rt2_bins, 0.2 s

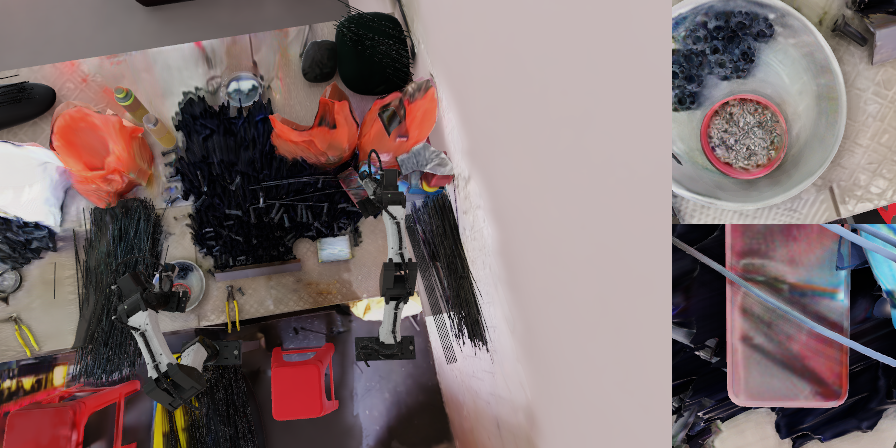R 514 -270 111, 32 24 -92, 55 -84 -3, 90. L 191 400 137, 24 -5 -97, -19 -98 0, 93. Camera 74 -131 1419, 26 -1 -96, -3 -100 0

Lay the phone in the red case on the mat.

0 133 130 119 127 128 127 10 128 128 128 128 128 128 0
